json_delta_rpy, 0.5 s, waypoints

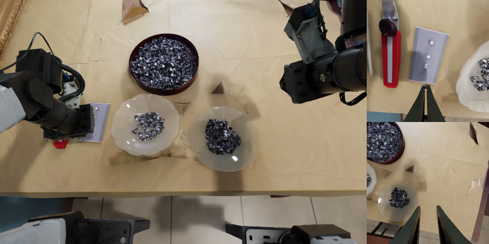R 309 -198 193, 47 8 -88, 32 -94 8, 32. L 247 269 50, 16 2 -99, 18 -98 1, 6. Camera 59 1 549, 40 3 -92, 4 -100 -2

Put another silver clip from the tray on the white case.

{"right": {"position": {"x": 0.4, "y": 0.3, "z": 0.1}, "rotation": {"roll": 0.0, "pitch": -0.1, "yaw": 0.0}}, "left": {"position": {"x": 4.4, "y": 6.0, "z": -19.7}, "rotation": {"roll": 0.5, "pitch": -0.6, "yaw": 0.5}}}
